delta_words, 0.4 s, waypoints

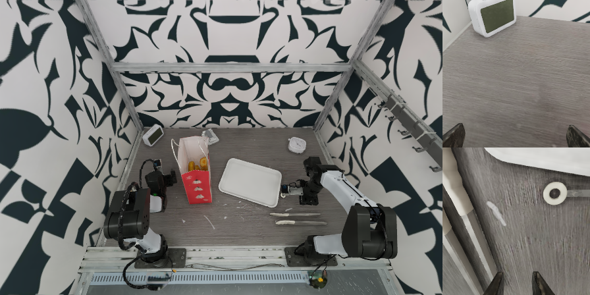R 377 814 350, 0 100 0, 18 0 98, 28. L -292 822 501, -18 42 89, 98 0 20, 92. Camera 882, 1 78 63, 100 -1 0

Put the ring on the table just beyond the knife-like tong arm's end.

R left 44 up 7 away 44 cw 35 open 11 L right 0
